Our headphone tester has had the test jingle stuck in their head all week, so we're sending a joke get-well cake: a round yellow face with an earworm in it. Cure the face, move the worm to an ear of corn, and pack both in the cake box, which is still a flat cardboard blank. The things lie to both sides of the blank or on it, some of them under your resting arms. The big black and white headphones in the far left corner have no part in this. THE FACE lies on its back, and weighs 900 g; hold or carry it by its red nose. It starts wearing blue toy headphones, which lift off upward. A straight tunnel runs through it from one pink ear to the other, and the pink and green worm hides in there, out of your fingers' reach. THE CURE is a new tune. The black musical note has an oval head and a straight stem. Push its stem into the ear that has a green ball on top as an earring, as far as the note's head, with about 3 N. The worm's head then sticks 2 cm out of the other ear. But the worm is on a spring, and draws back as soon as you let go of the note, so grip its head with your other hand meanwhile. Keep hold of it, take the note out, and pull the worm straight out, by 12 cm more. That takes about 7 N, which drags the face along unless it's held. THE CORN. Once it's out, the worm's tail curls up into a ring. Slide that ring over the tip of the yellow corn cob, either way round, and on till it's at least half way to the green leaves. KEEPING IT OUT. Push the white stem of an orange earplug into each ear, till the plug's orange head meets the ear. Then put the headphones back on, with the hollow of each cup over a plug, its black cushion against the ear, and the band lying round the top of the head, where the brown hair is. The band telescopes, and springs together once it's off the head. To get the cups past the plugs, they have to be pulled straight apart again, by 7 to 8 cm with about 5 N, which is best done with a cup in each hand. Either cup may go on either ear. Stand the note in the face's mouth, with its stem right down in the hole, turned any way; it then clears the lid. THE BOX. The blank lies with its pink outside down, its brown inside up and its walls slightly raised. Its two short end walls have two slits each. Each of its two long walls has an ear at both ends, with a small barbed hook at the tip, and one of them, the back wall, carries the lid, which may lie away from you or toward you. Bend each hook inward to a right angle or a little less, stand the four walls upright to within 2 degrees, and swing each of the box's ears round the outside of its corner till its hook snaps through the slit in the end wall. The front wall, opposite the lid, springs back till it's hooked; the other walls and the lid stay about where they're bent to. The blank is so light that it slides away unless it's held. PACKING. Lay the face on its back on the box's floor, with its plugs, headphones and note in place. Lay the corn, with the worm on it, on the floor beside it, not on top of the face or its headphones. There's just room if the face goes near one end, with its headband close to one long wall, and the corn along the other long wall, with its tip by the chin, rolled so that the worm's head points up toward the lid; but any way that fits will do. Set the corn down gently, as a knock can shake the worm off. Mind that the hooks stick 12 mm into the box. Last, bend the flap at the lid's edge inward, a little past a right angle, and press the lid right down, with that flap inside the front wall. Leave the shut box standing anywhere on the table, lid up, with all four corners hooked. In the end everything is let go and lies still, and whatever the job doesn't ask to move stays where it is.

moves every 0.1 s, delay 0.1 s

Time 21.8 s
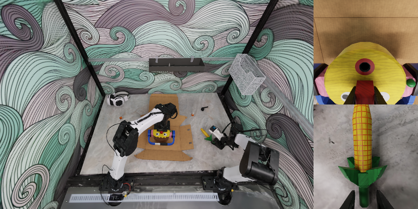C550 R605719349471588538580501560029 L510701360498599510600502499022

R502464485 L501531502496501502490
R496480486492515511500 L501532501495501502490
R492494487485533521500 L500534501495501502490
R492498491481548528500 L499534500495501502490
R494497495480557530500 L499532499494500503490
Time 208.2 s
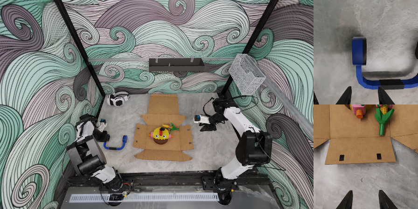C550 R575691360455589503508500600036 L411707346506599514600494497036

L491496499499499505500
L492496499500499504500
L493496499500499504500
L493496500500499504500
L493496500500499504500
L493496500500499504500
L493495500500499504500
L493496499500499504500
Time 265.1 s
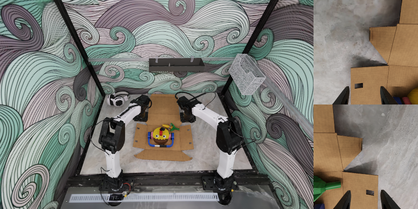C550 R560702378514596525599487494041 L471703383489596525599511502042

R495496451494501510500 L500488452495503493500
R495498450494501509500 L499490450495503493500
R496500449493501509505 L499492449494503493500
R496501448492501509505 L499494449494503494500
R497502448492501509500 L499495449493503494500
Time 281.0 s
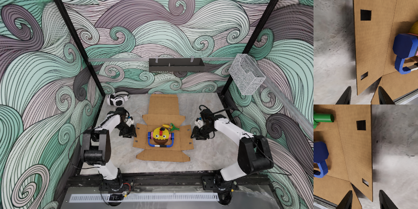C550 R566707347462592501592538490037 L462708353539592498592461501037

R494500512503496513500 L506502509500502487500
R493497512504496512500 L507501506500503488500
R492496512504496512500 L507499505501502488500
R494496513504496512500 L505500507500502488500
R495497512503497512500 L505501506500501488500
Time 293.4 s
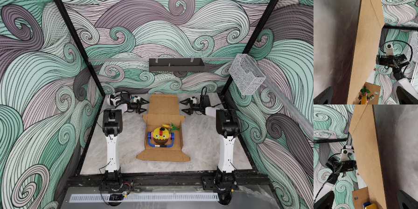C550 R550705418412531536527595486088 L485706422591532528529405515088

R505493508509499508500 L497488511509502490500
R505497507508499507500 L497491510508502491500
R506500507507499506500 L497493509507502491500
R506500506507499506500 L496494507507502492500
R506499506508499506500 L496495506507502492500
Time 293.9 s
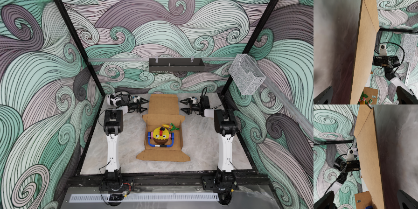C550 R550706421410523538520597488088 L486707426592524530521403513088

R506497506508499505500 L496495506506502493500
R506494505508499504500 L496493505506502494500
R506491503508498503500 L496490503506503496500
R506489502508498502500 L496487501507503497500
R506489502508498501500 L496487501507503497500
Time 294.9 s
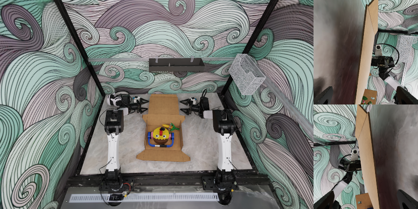C550 R550708423410518539515598489088 L486708427593519531516402512088

R506493501507498500500 L496489501506503498500
R506494501506498500500 L496489501506503498500
R506494501506498500500 L496489501506502498500
R506494501506499500500 L496489501506502498500
R506494501506499500500 L496489501506503498500
R506494501506499500500 L496489501506503498500
R506494501506499500500 L496489501506503498500
R506494501506499500500 L496489501506503498500
R505494501506499500500 L496489501506503498500
R503494501506499500500 L496489501506503498500
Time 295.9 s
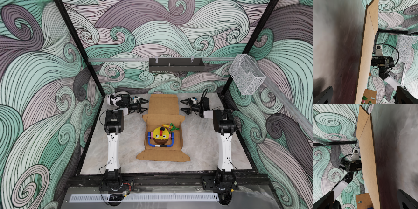C550 R551707423410517539515599491088 L486708427593519531516402513088

R501496500504499500500 L496490501506502498500
R499498500503499500500 L497491502506501499500
L499493501505501500500
L500495501503501500500
L501496501
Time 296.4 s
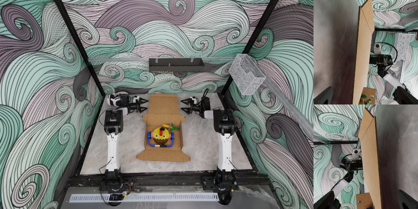C550 R552706423409516539514599493088 L485707427594516530514401509088

L501496501
L501497501
L500498500
L501498500
L500498501
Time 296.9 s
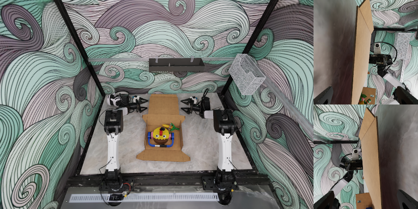C550 R552706423409515539514599495088 L485706427594516529514401508088

L500498501
L500498501
L500498501
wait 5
R490501505 L510501504
R479502510 L520501508501499500500
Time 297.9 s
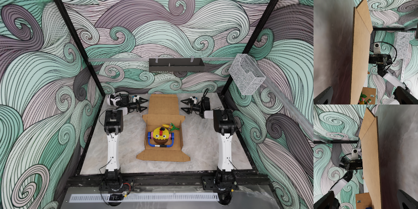C550 R552706423409515539514599495088 L485706428594516529514401507088

R472503515 L528502512
R464502516499500500500 L533502514
R464499514 L536498514502498501500
R468497514499501500500 L533495513503497501500
R480487506502502498500 L522483506507497503500
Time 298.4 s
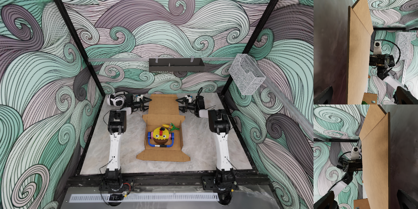C550 R541707428408514537515599499088 L493707431595515528514401505088

R489478500505502497500 L512473500510498504500
R495470491509501494500 L506464493515498505500
R497459486514500493500 L504454486519499506500
R495448480520499492500 L504445480524500507500
R493444477524498491500 L505440478528501507500
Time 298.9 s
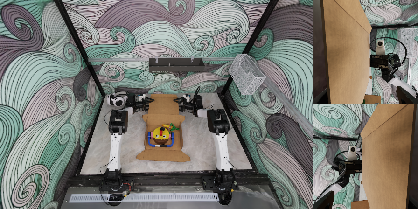C550 R538705426409516537520598505088 L497704429594517529519402496088

R492447472526497490500 L506445474530502508500
R491448470528496490500 L507451472530502508500
R491451467529496490500 L507453469532503508500
R490453464529495490500 L507456467533503509500
R490456461530495490500 L507458465534503509500
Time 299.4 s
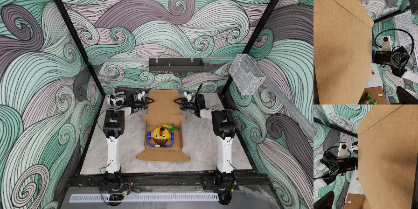C550 R537693417410518539531590531088 L497691419594517530526409469088

R489458460531494490500 L507460463534504509500
R489462459530494490500 L507463463533504508500
R489465460529494490500 L507467463533504508500
R489470463527494491500 L507471466530504507500
R490473465525494493500 L507474469528503506500
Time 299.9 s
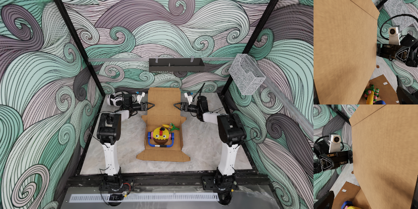C550 R537685405410518540540572557088 L496683406594517531533426441088

R490476468523495494500 L507476471525503505500
R490477469521495494500 L507478472524503505500
R490479469520495495500 L507479472523504505500
R490480469519495495500 L508480472522504505500
R490481475515495497500 L508481478518503503500
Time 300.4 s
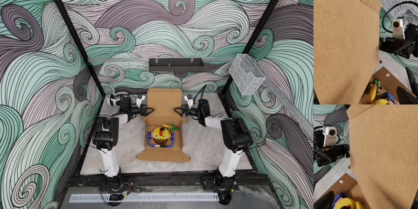C550 R536682397411518541544554571088 L496681397593516532535443426088

R490482476514495497500 L508482479517503503500
R490483477513495497500 L508483480516503502500
R490483475513495498500 L508483478516503502500
R490483479511495499500 L508483482513503501500
R490484480510495499500 L508484483512503501500
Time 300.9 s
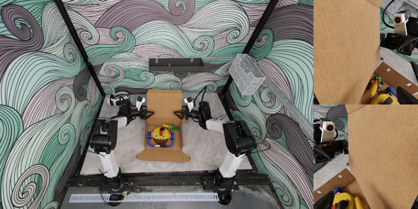C550 R536682392411519542546543578088 L496680392593516532536454419088

R490484480510495499500 L508484483512503502500
R490484478510495499500 L508484481513503502500
R490484477510495499500 L508484480513503502500
R490484478510495499500 L509484481512503501500
R490484481508495500500 L509484484510503501500
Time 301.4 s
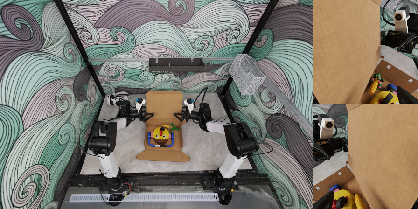C550 R536682389411519542546536581088 L496680389593516532536461415088

R490484484506495501500 L509484487508503500500
R490484486505495501500 L509484489507503500500
R490484486505495502500 L509484489507503500500
R490484486505495502500 L509484489507503499500
R490484486505495502500 L509484489507503499500
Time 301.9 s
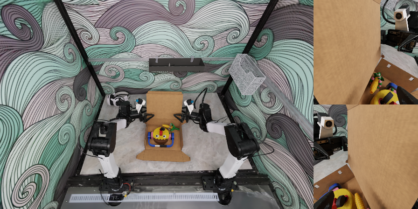C550 R536682388411519542546534582088 L496680389593516533536463414088

R490484486505495502500 L509484489506503499500
R490484486505495502500 L509484489506503499500
R490485487505495501500 L508484489506502499500
R492486490504496501500 L506485490506502500500
R495488494504497501500 L505485491506501500500
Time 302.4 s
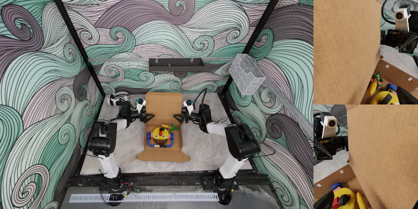C550 R534681386411518541545533583088 L497680388594515531535464413088

R498489497503498501500 L505486491505501500500
R499490497503498501500 L504487492504501499500
R499490497503498501500 L504488492504501499500
R499490497503498501500 L504488492504501499500
R499490497503498501500 L504488492504500499500
R499490497503498501500 L504488492504500500500
R499490498503498501500 L504489492503500500500
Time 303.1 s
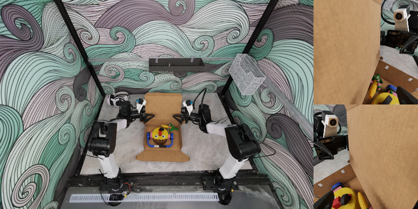C550 R534680385410518540544533584088 L497679388594515531534465413088

R499491498503499501500 L504489492503500500500
R499494500 L504489492503500500500
R499496500 L504489492503500500500
R499496501 L504489492503500500500
R499496501 L504489492503500500500
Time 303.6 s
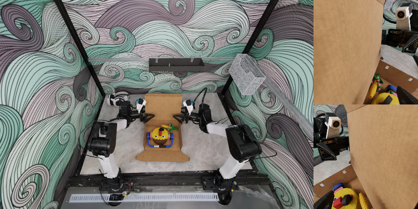C550 R534679385410517539543532584088 L497679388594515531534466412088

R500496501 L503490494
R499496501 L501495497
R500498502 L501499500
R500499502
R500499502
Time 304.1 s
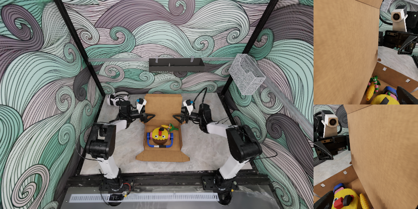C550 R533678384409516539542532585088 L498676386594514531534468411088

R500499502
R500499502
R500499502
R500499502
R500499502
R500499502
R500500502
R500500502
R500500502
R502499508 L499499506
R504499514 L498499512
R518497509 L484497509
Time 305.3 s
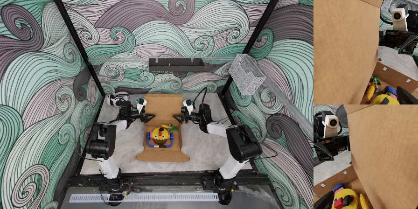C550 R533678384409516539542531585088 L498676386594514531534468412088

R531496503 L471496505
R533503500 L472500501
R540506495497502499500 L466499495
R544515491493502498500 L465495489500503500500
R539522492491502498500 L470494488501504499500
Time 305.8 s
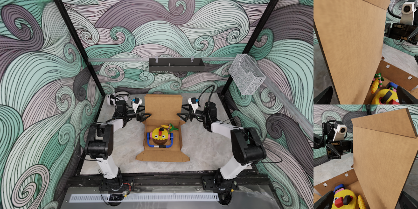C550 R540670383408510537538523589088 L490675387593514533536468412088

R536532498492499496500 L472505493502505501500
R531543503493495495500 L477517498504507502500
R528557510494491493466 L481529506506509503464
R526565518496489493466 L484541513507509504464
R520556514494492494482 L490539509504508503480
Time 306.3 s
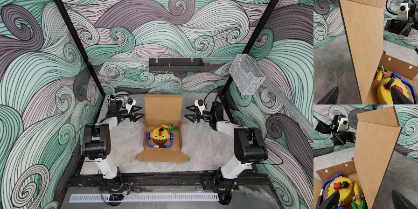C550 R550674383405511529531512594064 L480677388594515531534478409062

R517555509494492495460 L493538506504508503460
R517553506494491495460 L492531506505508502460
R517548506492494496464 L492524507504506500466
R518550502489495496484 L492525504502505500487
R517548495487495496500 L493524502501505499500
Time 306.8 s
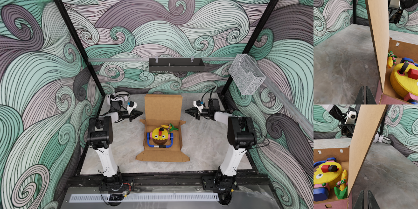C550 R553684391403515518518497598002 L478689392595519526528488405001

R516545496487495497500 L493521504501505499500
R515541491485497498500 L493517503499504498500
R514538486483498499500 L494516500498503497500
R514533487482499499500 L495514499497503497500
R514531491483499500500 L494514500497503497500
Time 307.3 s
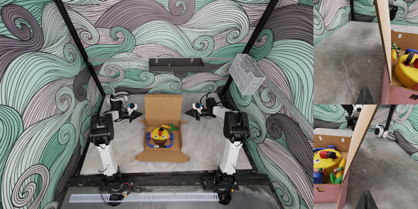C550 R554691393403520511509489599000 L477694394595521523525495403000

R515531491482500500500 L494515501497502497500
R515532490481500499500 L494515501497502497500
R514531489481500499500 L494515500496502496500
R513528489480501499500 L494513500495502496500
R513526488479502500500 L494510499495501496500
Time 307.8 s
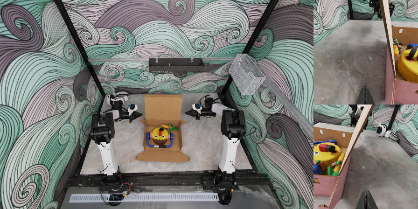C550 R554694395402520507504483599000 L477698395595522522523499403000

R513524487479503500500 L495507498494501496500
R513524488479503500500 L496507498494501495500
R513523489478503500500 L496506498494500495500
R513523489478503500500 L496507498494500495500
R513523490478503500500 L496508497494500495500
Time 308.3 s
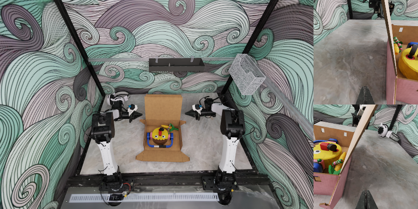C550 R554695394402521506503482598000 L476698395595522521522500402000

R513523489478504500500 L496508497493500495500
R513523489478504500500 L496508497493500495500
R513524489478504500500 L496508496493500495500
R513524489477504500500 L496508496493500495500
R513524489477504500500 L496508496493500495500
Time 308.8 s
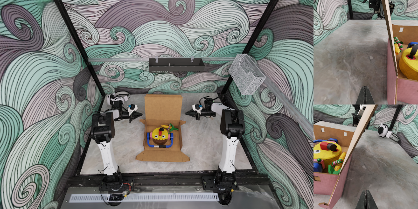C550 R555695395402521506502482598000 L476698396595522522522501402000

R513524489477504500500 L496508496493500495500
R513523489477504500500 L496508496493500495500
R513524489477504500500 L496508496493500496500
R511521489478503500500 L498507496494501496500
R507518488480502500500 L500503497496501498500
R506516488481502500500 L501499499
R506515489482502500500 L500497500
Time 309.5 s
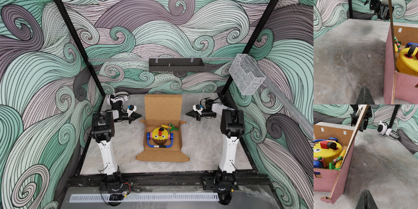C550 R556697395402521507504486599000 L475701395596521521522494403000

R506515489482502500500 L500497501
R506515489482502500500 L500496501
R506515489482502500500 L500496502
R506515489482502500500 L500496502
R505513489483502500500 L500496502
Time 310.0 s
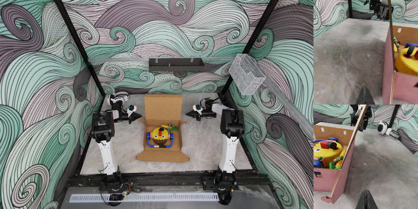C550 R557698394402521507504487599000 L475701394596521520522493403000

R504510490485501499500 L500496502
R502505491489501499500 L500496502
R500503492491500499500 L500497502
R500502493492500500500
R500502493493500500500
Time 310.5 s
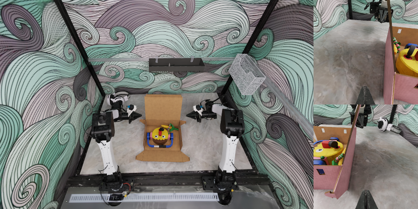C550 R558700394403521507506495600000 L475699395596520520522494403000

R500502493493500500500
R500502493493500500500
R500502493493500500500
R500502493493500500500
R500502493493500500500
R500502493493500500500
R500502494494500500500
R500502495495500500500
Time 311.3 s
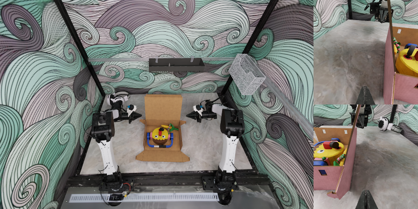C550 R558700393402521506506498600000 L475700395596520520522494403000

R501502497
R501502498
R501502499
hold
hold
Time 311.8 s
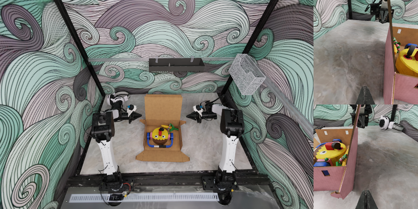C550 R558701392402521505506502600000 L475700395596520520522494403000

hold
hold
hold
hold
R494504496501499499500 L498504494
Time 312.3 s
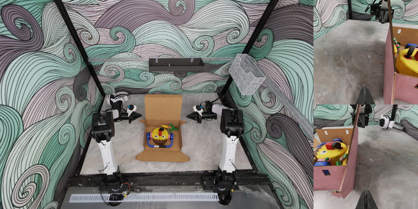C550 R558701391402522505506502600000 L475700395596520520522494403000

R488510490 L496509488500498500500
R486513485501498500500 L496511482
R485509483 L497510479
R487497486505498500500 L498499482503499500500
R489490485506498500500 L499491484505499501500
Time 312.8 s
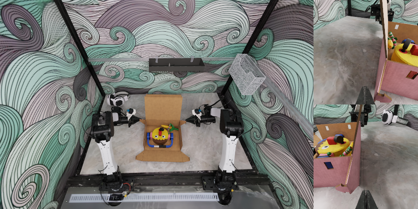C550 R556708387403522504505506600000 L474706389596520520523488403000

R492486486506499500500 L500487483506499501500
R493485484505499500500 L502486483506500501500
R491487484505499500500 L503487484506500501500
R490488484504499500500 L504488484505500501500
R488488485504499500500 L506489484505500501500
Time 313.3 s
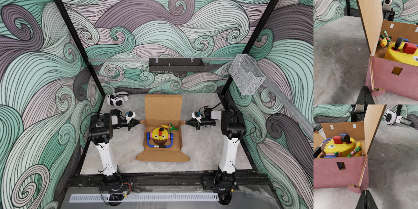C550 R555708381403522504505504600000 L474706383596520522524490403000

R487488486503499500500 L507489485504500500500
R486487487503499500500 L509489486503500500500
R485487488503499500500 L510490487
R484487489503499501500 L511489488
R483487491503499501500 L513489488503501501500
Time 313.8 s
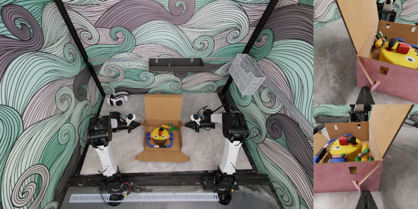C550 R552708376403523504505504600000 L475705378595519523525491404000

R483487493503499501500 L515490490503501501500
R484487495504499501500 L515490492503501501500
R484487496504499501500 L515491494503501501500
R484487497504499501500 L515491495503500502500
R484486498504498501500 L514491496503500502500
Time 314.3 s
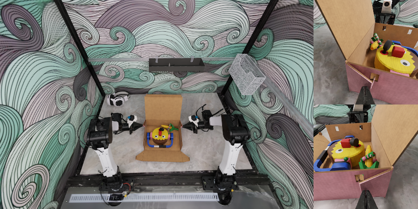C550 R548707373403523505506505600000 L479704375596518522524491403000

R484486499504498501500 L514491497503500502500
R485485499505499501500 L513491499503500503500
R484485499505498501500 L515491498504500503500
R484485498506498501500 L514492498504500503500
R485485498506497502500 L513492498504501502500
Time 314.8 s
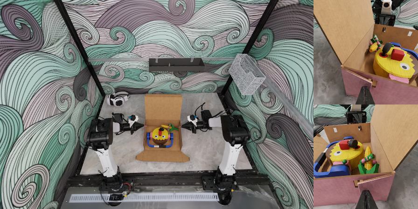C550 R546707374403524505507507599000 L481704375596518523525490404000

R488486497506497502500 L512492497504501502500
R490486497506497502500 L508493498504501502500
R490486497506497502500 L508493498505501502500
R490486497506497502500 L508493498505501502500
R490486497506497502500 L508493498505501502500
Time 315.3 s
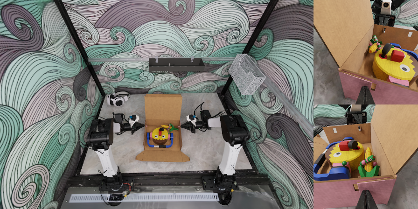C550 R545707374403524505507508599000 L482703375596518523525489404000

R490486497506497502500 L509493498505501502500
R490486497506497502500 L508493498505501502500
R491486497506497501500 L508493498505501502500
R491486497506497502500 L509493498505501502500
R492487497505497503500 L508493498505501502500
R493488497505497504500 L509493498505501502500
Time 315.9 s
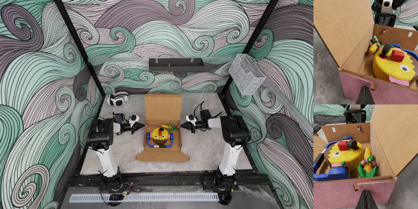C550 R545707374404526507508506599000 L482703375596518523525489404000

R492489497504496504500 L509493498505501502500
R492488497504496504500 L509493498505501502500
R492488497504496504500 L508493498505501502500
R493488497504496504500 L508493498505501502500
R492489497504496503500 L509493498505501503500
R492489497504496503500 L509493498505501502500
R493489497504496504500 L509493498505501502500
R492488497504496504500 L508493498505501502500
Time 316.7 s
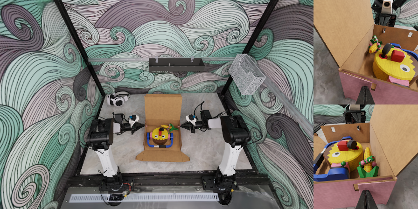C550 R545707374404525507509506599000 L482703375596518523525489404000

R492488497504496504500 L509493498505501503500
R500489497504496504500 L501493498505501503500
R508489496504496503500 L493493498504501502500
R516488496504496504500 L486493498504501502500
R523489496502497504500 L481492498503501502500
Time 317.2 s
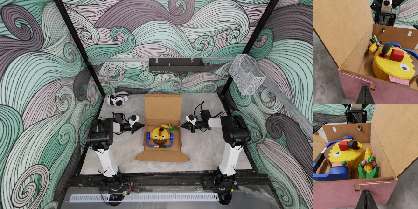C550 R545706374403526506507503600000 L481703375596519522524491403000

R528485496500498504500 L477486496
R532483495498500503500 L478482493
R530479486494501503500 L484475486498503502500
R528476477490501503500 L489468481496504504500
R521483463487501503500 L496472477493506506500
